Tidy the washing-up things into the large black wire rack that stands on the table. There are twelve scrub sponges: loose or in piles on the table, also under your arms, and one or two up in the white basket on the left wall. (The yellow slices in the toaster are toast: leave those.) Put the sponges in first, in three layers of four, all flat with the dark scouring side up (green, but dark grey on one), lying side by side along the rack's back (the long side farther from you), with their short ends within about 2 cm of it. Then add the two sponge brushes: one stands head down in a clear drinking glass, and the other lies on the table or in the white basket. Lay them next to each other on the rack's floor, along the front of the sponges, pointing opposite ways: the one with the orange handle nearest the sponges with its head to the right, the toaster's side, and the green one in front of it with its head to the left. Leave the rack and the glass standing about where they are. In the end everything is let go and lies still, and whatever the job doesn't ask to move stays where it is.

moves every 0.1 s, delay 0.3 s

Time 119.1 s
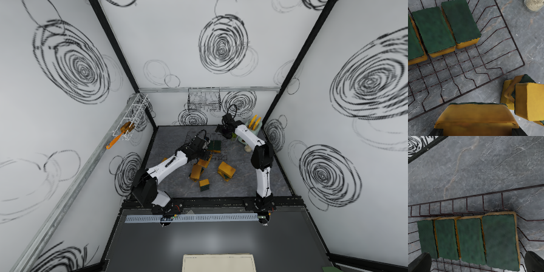C550 R534680407470584546586544476090 L508678358549576542582476448053

R494444500512497533500 L522475530500488470490
R496444495513495532500 L520474529500489469490
R497442492514493532500 L519473528500490469490
R499442486515490531500 L517473526500491468490
R501442482516489530500 L516471525500492468490
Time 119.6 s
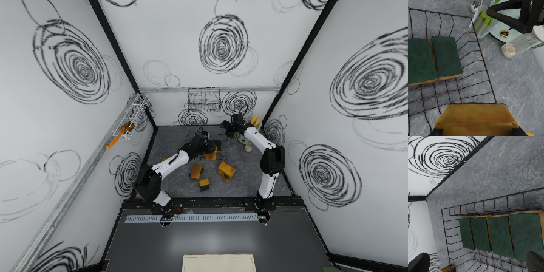C550 R537668407447565554565572476091 L517671368563558552578451461053

R503445474517486529500 L514471523500494467490
R504448468517484528500 L513470521500495467490
R505455461518482525500 L510471519500497468490
R505460456518480522500 L508471516500498469490
R502465461517482517500 L505474512501499475490
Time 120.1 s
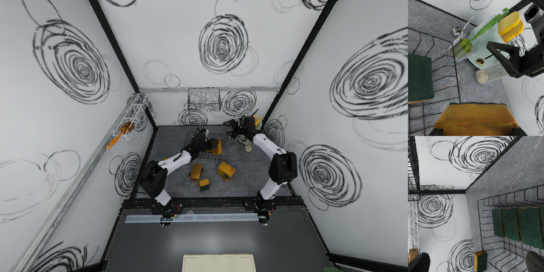C550 R542656399425536556536592489091 L524665377574534559558424471053

R501472460517482514500 L503477509501500477490
R502479457517482511500 L502479507501501478490
R505487452516481510500 L500482507501501477490
R504495453515482508500 L499485506500502478490
R502498457515483506500 L498486504501503479490
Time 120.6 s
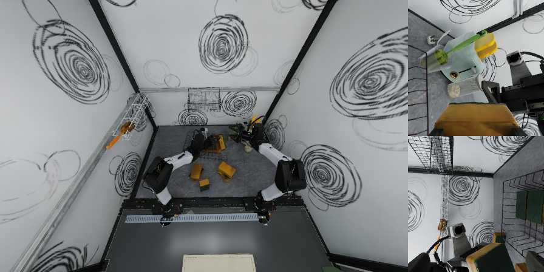C550 R546653387414515548518598502091 L527660381579515560537411474053

R499500461514485504500 L497485502501503481490
R500498467513487502500 L496485501502503483490
R500492476512490501500 L496486501502502487490
R494492484511492501500 L496489500502502487490
R490493490509494501500 L495492499502502488490
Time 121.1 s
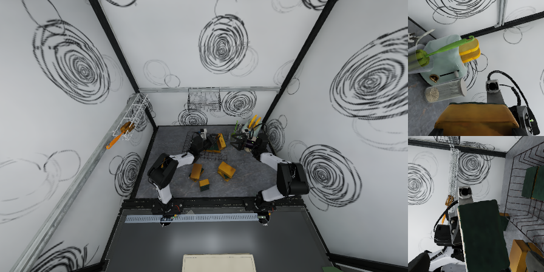C550 R549659373407504535509599511091 L528659382581500558517404477053

R488497493507495501500 L494496499501503489490
R487500495504495500500 L494497499501503490490
R488503497503496500500 L494494500501502491490
R489504498502496500500 L494494499502502491490
R489505499503497500500 L495495499502502492490
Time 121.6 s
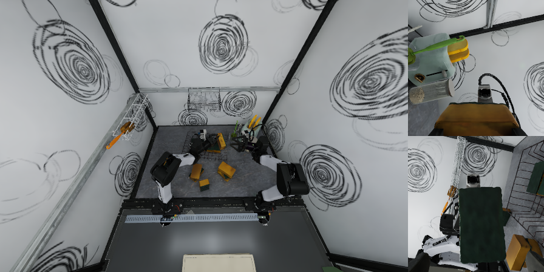C550 R547658369405501530507598519091 L528658382582490557504403477053

R490505499503497500500 L494497499501502492490
R492503499503498500500 L494497499501502494490
R495501499503498500500 L494496500501501495490
R497500499 L495496500502500497490
R497500499 L495497500
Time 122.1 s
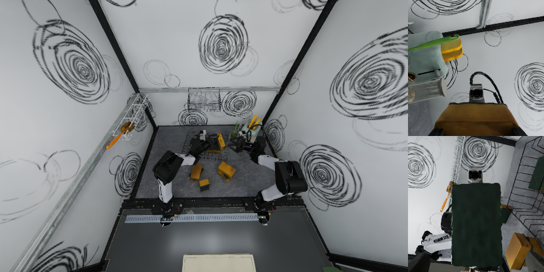C550 R544660368404501527506598520091 L528658382582483555495403478053

R497500499 L495499501
R497500499 L496500501
R497500499 L498500501
R498499499
R499499499
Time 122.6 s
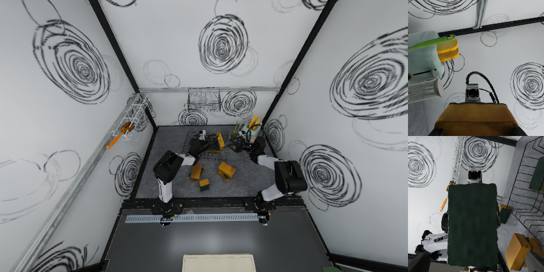C550 R544660368404500527506598521091 L527657382581481555493403476053

hold
hold
hold
R491497498500501499500
R483495495
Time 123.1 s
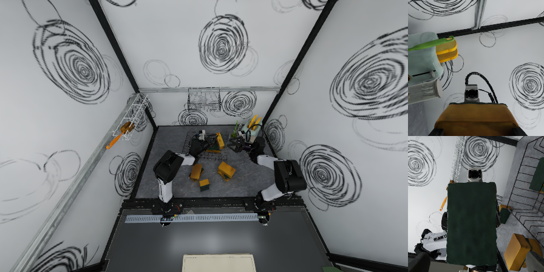C550 R543660368404500527506597522091 L526657382581480554492403476053

R477494496
R477492500500503499500
R481492506500504499500
R484492509501504499500
R491491510502504500500
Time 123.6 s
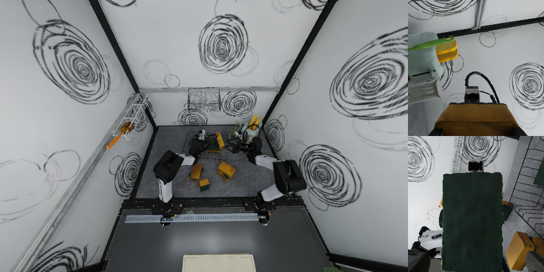C550 R537661366403501523506597522091 L526657382581480554492403476053

R493494510501504500500
R493497509499504500500
R493497509500503500500
R493496509
R493496509
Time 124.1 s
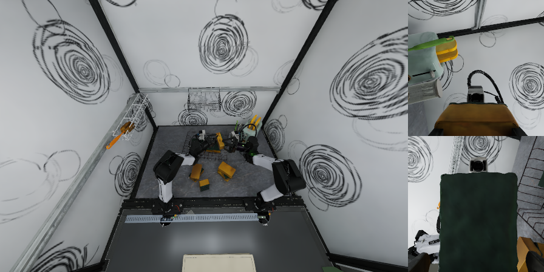C550 R531660367403502525507597522091 L526657382581480554492403476053

R494495508
R496495507
R498496507
R498497507499503500460
R498497506499502500460
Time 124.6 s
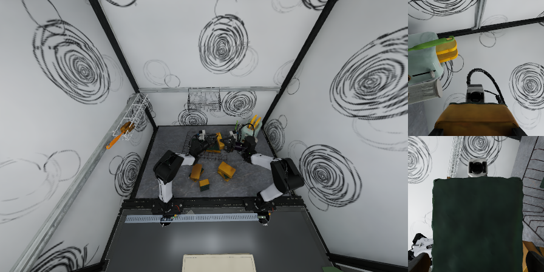C550 R528660367403502525507597523091 L526657382581480554492403476053

R498496506500502500460
R498496506499502500465
R498496506499502500466
R498496506499502500467
R498496506500502500467
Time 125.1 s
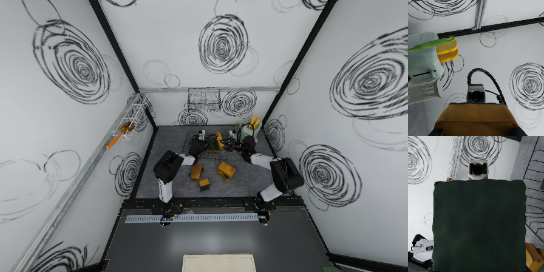C550 R527660368403502525508597523052 L526657382581480555493403476053

R499497505
R500497504
R500497503
R501497503
R501497503
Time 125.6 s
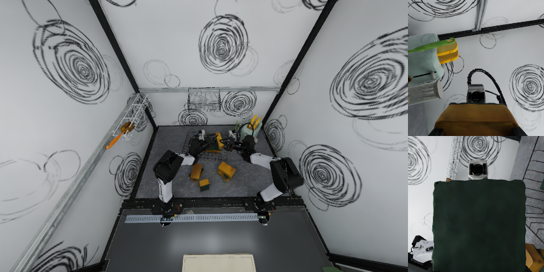C550 R527660368403502525508597522052 L526657382581480555492403476053

R501497503
R501497502
R501497502
R501497502
R501497502
R501497502
R501497502
R501498502
R501498501
R501498501
R501498501
R501498501 L501500498500501500532
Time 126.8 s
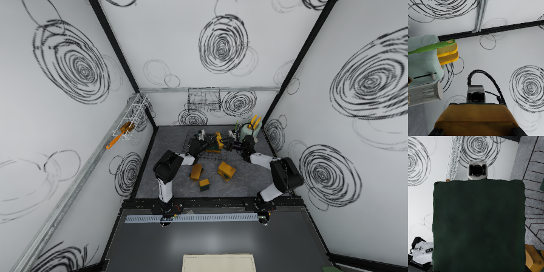C550 R526660369403502526508597522052 L525657383580480556492403476053

R502498500 L500501498500501500532
R501498500 L499501497500501500527
R500504493498497499490 L494500501
R507508487497495499490 L484502500498497498500
R514509484497494499490 L477501497498496498500
R514506494496497498490 L470501492498496497500
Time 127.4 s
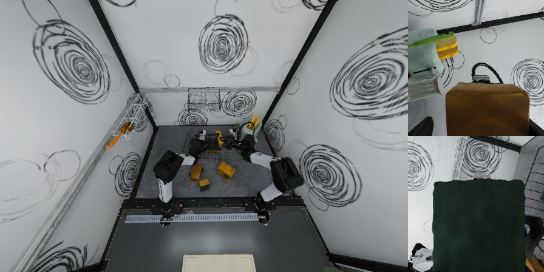C550 R527657372405500532508597524052 L527658380583481552494403475084

R510501505495500497490 L465498490499496497500
R498497517494502495490 L469491497500495496500
R490498527492504492490 L477481503503495494500
R490507523491503492490 L485474505504495493500
R486521525487505490490 L484477504503494494500
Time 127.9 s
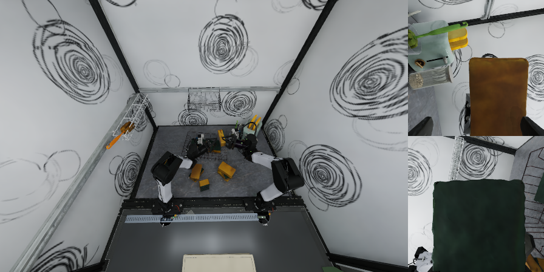C550 R530656375406502534510597521052 L521666375585488551498402480085

R483531526484506487490 L482481504502493495500
R484530521485504488490 L482482504501493496500
R483526522487505486490 L483490507498491502500
R483528522486506484490 L484499509494488509500
R479531522486507481490 L486507510491486516506
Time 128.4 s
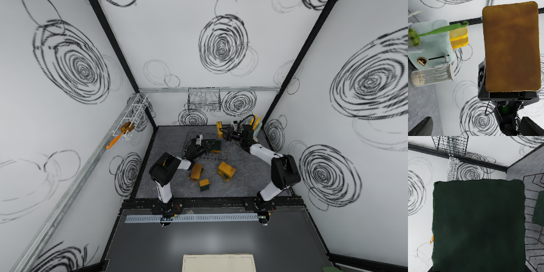C550 R526650390411511545520597515052 L520665373585487550497402479085

R480534519485507480490 L490514510490486520506
R483539513485506478490 L491520509489486523505
R486542510484506477490 L494520507489487524500
R488544504485505475490 L490517503490488525500
R489544499485504475490 L487513500492489526500
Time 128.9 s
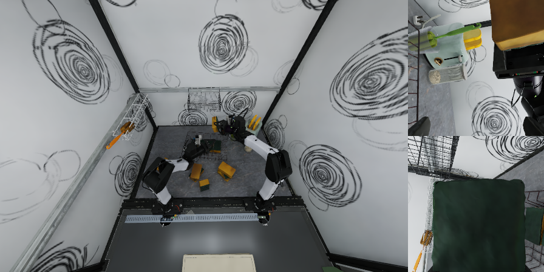C550 R519650401420526554534594506052 L519667372584503555514402484090

R491544494486502474490 L482512496493490527500
R493544492486502474490 L480512493494491528500
R496544488487501473490 L476511489494492528500
R498545486487500473490 L473510487495493528500
R500544482487499473490 L469508484496494528500
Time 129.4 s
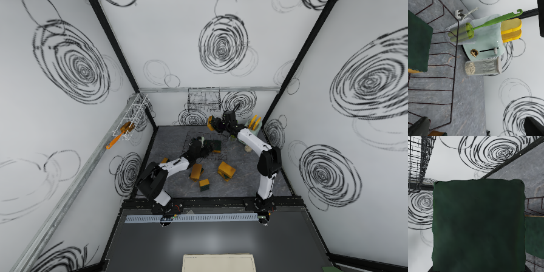C550 R513654407437550559558581493052 L520675367575538554548412496091

R501544481488499473490 L467505482497495529500
R503543479488499472490 L464503480498496529500
R504542478488498472490 L461501479498497529500
R506541477489497472490 L458500478498498529500
R508542475489497472490 L455499477499499529500
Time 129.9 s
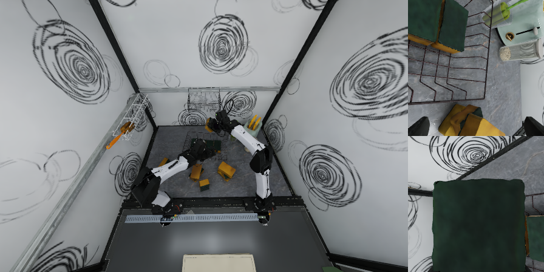C550 R511659406456567559577563486052 L515680357560565548574433498091

R510542474489497471490 L453498477499500529500
R509541475489496472490 L451497476500501529500
R510541476489496472490 L450496477500502529500
R512542475489496471490 L449496476500503529500
R511545477490496471490 L449498478500503528500
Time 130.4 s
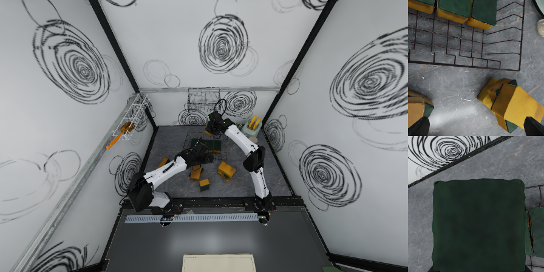C550 R510664402474577558589542483052 L505682347542581540590457492091

R510546479490495473490 L451498481501503527500
R510542482490496477490 L458497488502501522500
R509541487490496483490 L469500499503499516500
R508537491491497487490 L477503507504497510500
R507536493492497490490 L483505511505496507500
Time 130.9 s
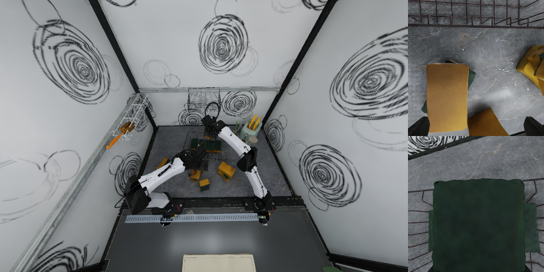C550 R511672398495583556597516484052 L493684335520593531597486481091

R505539493491497491490 L485508512505495507500
R504540493491497492490 L486508513505494506500
R503535494492497493490 L487508514505493506500
R503535494492497494490 L488507514505493505500
R503534494492497494490 L487508515505493505500
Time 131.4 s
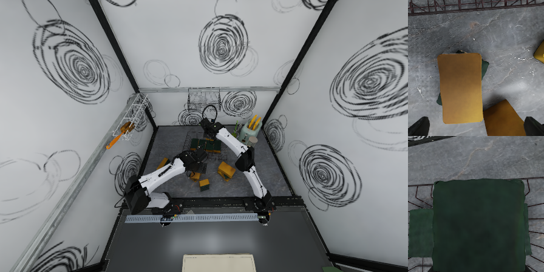C550 R513677398502583555598508484052 L489686333514595529597494475091

R503535493491497494490 L487507515505493505500
R503531492492497494490 L487505514505493504500
R503530491491497494490 L487502514505492504500
R503529490491497494490 L487500513505492504500
R504528490491498494490 L487499512505492504500
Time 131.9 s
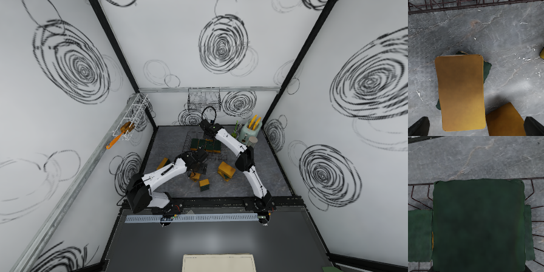C550 R512681400503583556599507485052 L490690334512595528596496473091

R504526490491498495490 L486499512505492504500
R504526490491498495490 L487498512505492504500
R504523490492498495490 L488499511504492503500
R503518490493498496490 L491499508504494502500
R502511492495498498490 L495499504502496501500
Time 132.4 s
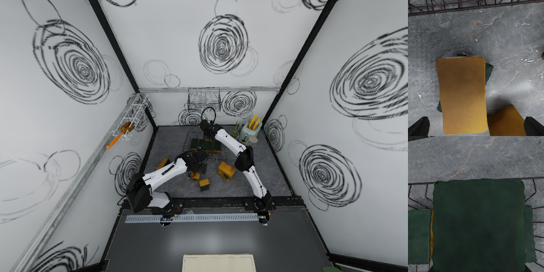C550 R512683400504584555599505485052 L488690335510595530597497475091

R500505496497499500490 L497500501
R499501498 L499499500
R499497500
R499497501
R499497501
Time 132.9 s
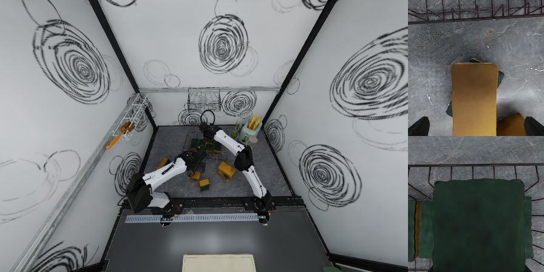C550 R513689397507587549599500486052 L486690337507594533598500479091

R499497501
R499497501
R500497501
R499497501
R500497501
R500497501
R500497501
R499497501
R499497501
R499497501
R500497501
R500504503 L500508503
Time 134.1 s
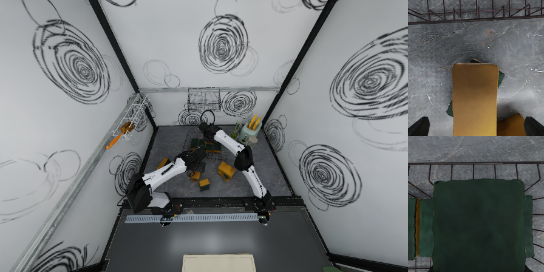C550 R513689397507587549599500487052 L486690337507594533598500480091

R500511505 L499516506
R500523506500500500490 L500527511
R501533506 L504534516
R502536505 L508535518
R501536505 L510532517502502499500
R500530505 L511524516503503498500
R498521505 L510519515503502498500
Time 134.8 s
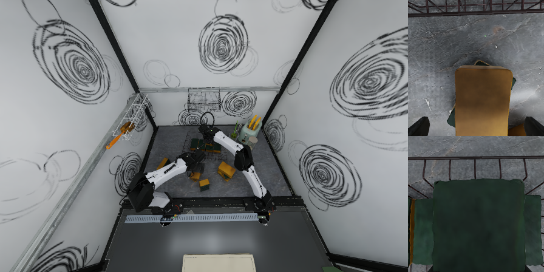C550 R513697398507587548599499486052 L484700339505595531598501482091

R498514505502499502490 L508515513502502499500
R499513504 L507513510
R500511502 L505511507
R501511502 L504509505
R502511500 L503508504501501500460
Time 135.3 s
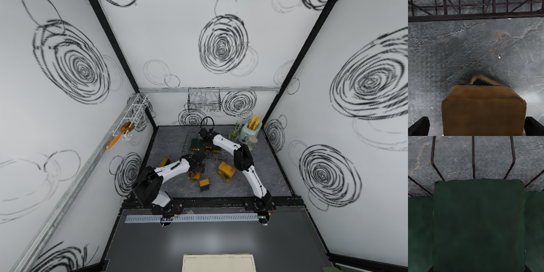C550 R513706398507587549599500486052 L486707343506594532598500481091

R503510499 L503507503500501500460
R503509499498499499514 L502507503500501501460
R504508499498499499514 L502507503500501501465
R504506499498499499512 L502506503500501501466
R504506499 L502505502500501501466
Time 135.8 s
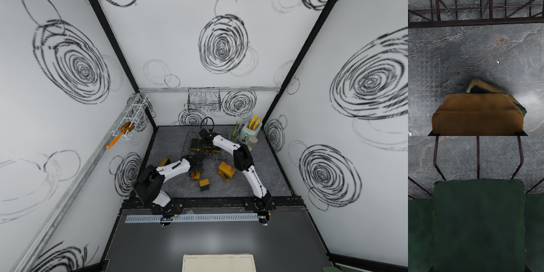C550 R512707399506587550599501486053 L486708344507594533598499481053

R503497497 L502497502500501501466
R502489496 L501488502
R502474494 L501474501
R501460493499500501500 L502459501
R502451496500501508505 L509450507502499495490
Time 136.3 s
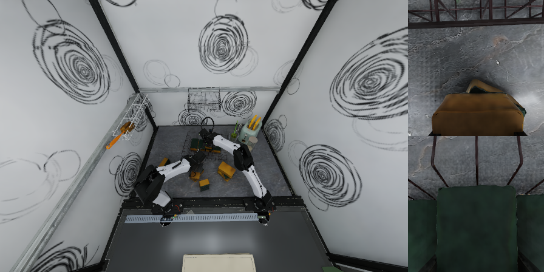C550 R513707399506587549599501487065 L486708344507594533598499481053

R504449496500503515505 L513450510503497491490
R506451499500504521510 L519464514503494487490
R506454504501506525508 L523475517502492484490
R504464506500505527509 L528482520503491481490
R500472507500504528506 L533482526504491478490
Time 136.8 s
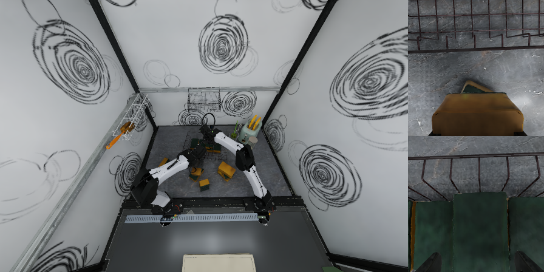C550 R513693399498587549598511486073 L490692347514592537598493482053

R497474507500503529510 L537481531506491475490
R496470508502503530508 L539481534506491474490
R496465508504502531507 L540480535506491473490
R497462508505501532500 L540480534506492473490
R498460507505500532500 L539479534506493473490
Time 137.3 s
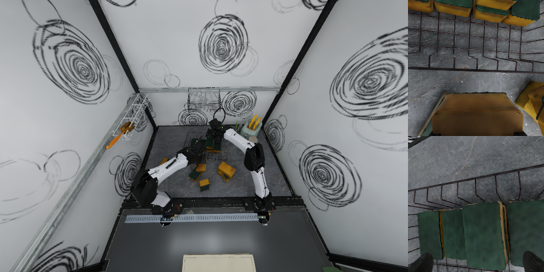C550 R517685402476584549590538478089 L498688353529586541595471492053

R499459507506499532500 L538478534506493472490
R501458504507497532500 L536479532506494472490
R503458500507496531500 L534479531506495472490
R504456496508494531500 L532480529505496472490
R506454494509493531500 L531479529505497472490
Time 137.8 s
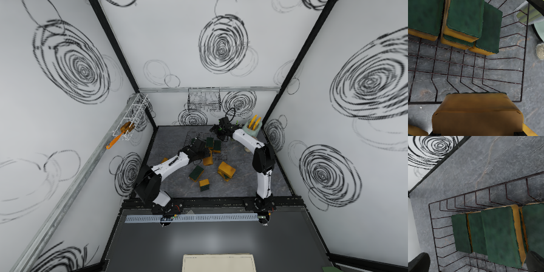C550 R522677405453571552571566475091 L508683363548573549584445499053

R508454488510491531500 L530477527505498472490
R511454484511489531500 L529475525506499471490
R513455476512487530500 L527474523506501471490
R515456470513485528500 L525473522506502471490
R515459463514484525500 L521472519506503472490
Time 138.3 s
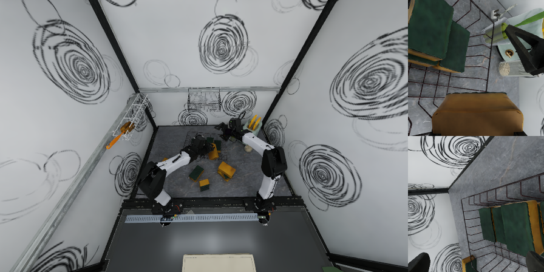C550 R529669402431549553546586480091 L517678372564554555564423502053

R514462458515483523500 L519472515506503474490
R510466461514484519500 L516474511506504478490
R509472459514483515500 L515476509506504479490
R510477457514483513500 L512478507506505480490
R513482451514483512500 L511480507506505480490
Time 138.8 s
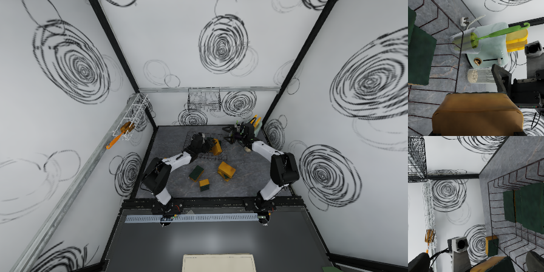C550 R538663392416526548524597489091 L522673377575535556542409500053

R508484463511487509500 L509483505506504485490
R505487463511487507500 L508482503506505485490
R504489464511487505500 L507482501506505486490
R506495461510488504500 L506485501506505486490
R507496465509489503500 L505488501505505487490
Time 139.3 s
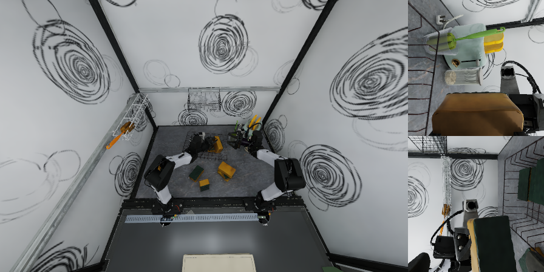C550 R544660378407508537509600501091 L524668380582517554523403496053

R504495471509491503500 L505489500505505489490
R497494479508492502500 L504488500505505490490
R492495484507494501500 L503489498506505490490
R489496488506495501500 L503491498505505490490
R489499490504495501500 L502493498505505491490
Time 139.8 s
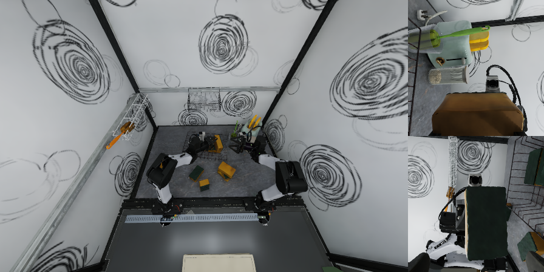C550 R546662369404503529505600507091 L525665380585506552512401493053

R488501491503496501500 L502493498504504492490
R489503493502496500500 L502491497505504492490
R489506493501497500500 L502492497505504492490
R491507494 L503495498504504493490
R494506495 L502497499504503495490
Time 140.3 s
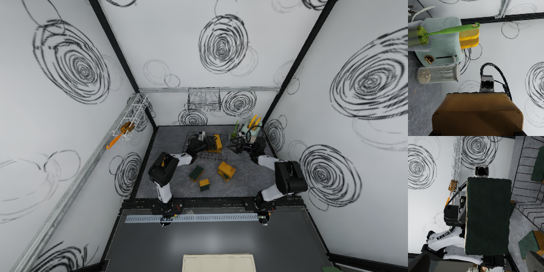C550 R543660366403501525504599513091 L525663380587498549503401490053

R497505497 L502497499503502496490
R498505498 L502497499503502497490
R498505498 L502498499503502498490
R498505498 L502499500502501499490
R498504498
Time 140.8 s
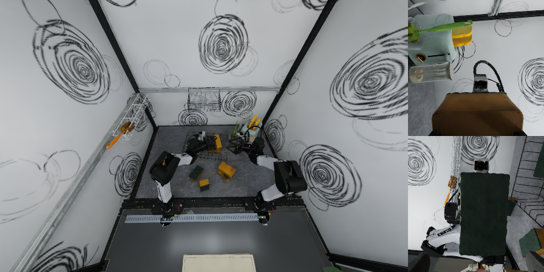C550 R541661365403501522503599513091 L525662379588492546498401488053

R498501499 L501498500
hold
hold
hold
hold
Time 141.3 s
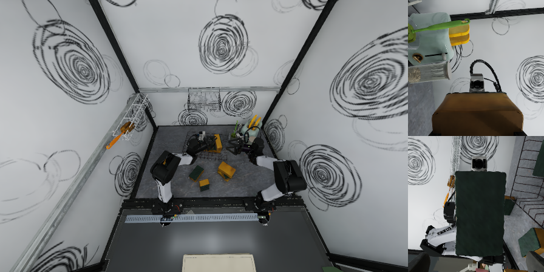C550 R541662365402501522503599513091 L525662379589491545496401487053

R492501501499499500500
R484501501
R478501503498499500500
R477498506
R479495509
R481493511
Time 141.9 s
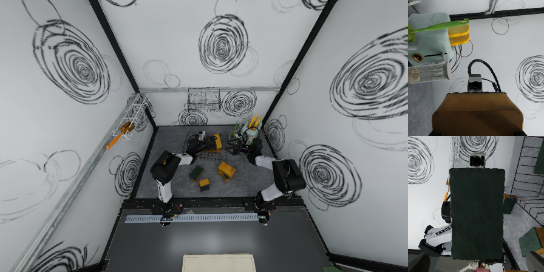C550 R536664364402501520503599511091 L525662379589490545496401486053

R483493511
R485494511
R491494509
R492494508
R493494507
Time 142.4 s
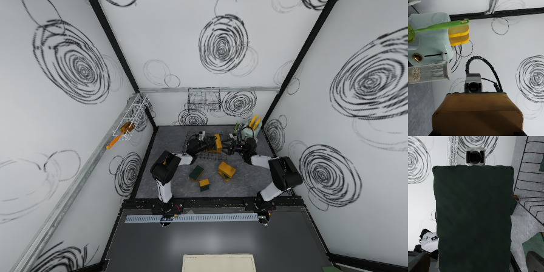C550 R528664365402501520504599511091 L525662379589490545496401486053

R492495507
R492495507
R492495507
R494494506
R495494505
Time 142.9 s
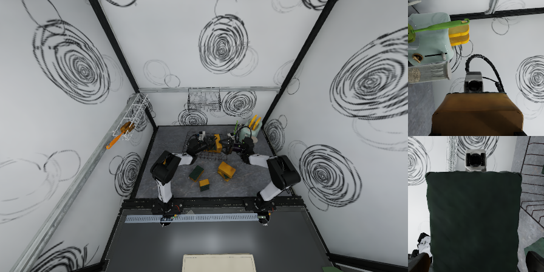C550 R525664366402501520504599511091 L525662379589491545496401487053

R497494505
R497495505500500500460
R497495505500499500460
R497495505500499500460
R496496504500499500465 L500497500
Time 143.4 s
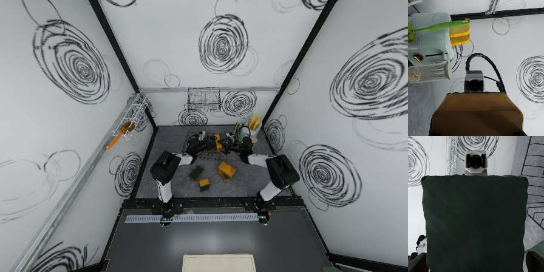C550 R524664367402501521504599511083 L525662379589491545497401487053

R497496503500500500467 L500497500
R497496503500500500467 L500497499
R497496503500500500467 L500498499
R497496503 L500498499
R497497502 L500498499
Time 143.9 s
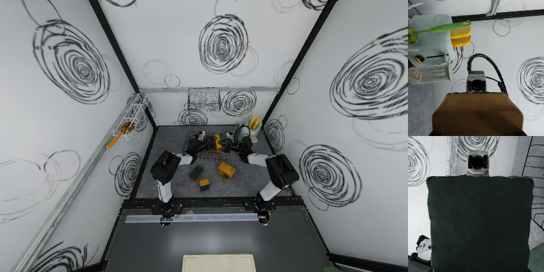C550 R523664367402501521504599512052 L525662380588491546497401487053

R498497502
R499498501 L500499498
R499498501 L501499498
L501499498
L501499498
L501499498
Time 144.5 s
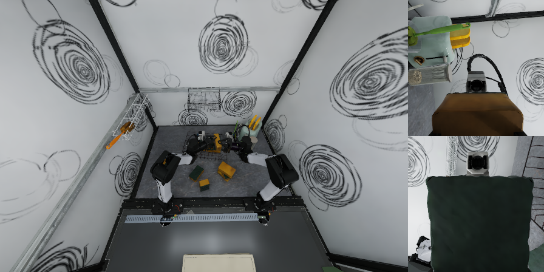C550 R523663368402501521504599511052 L524662380588491547497401487053

L501500497
L501500498
L501500498
L501500498
L501500498
L501500498
L501500498
L501500498
L501500498
L501500498
L501500498
L501500498
L501500498
L501500498
R501499500 L501500498500501500533
R502499499 L500501498500501500533
L499501497500501500527
R502502498 L492501504
R502503498 L489501507500495499500
R502503498 L489500509500494499500
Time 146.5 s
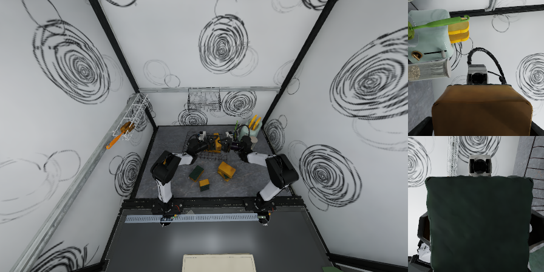C550 R523662368402501521503599512052 L527662377591491542496401487084

R502503498 L490499509500494499500
R502503498 L491499510500494499500
R502503498 L491500510499494499500
R502503498 L490499510499494499500
R501503498 L491500509499494500500
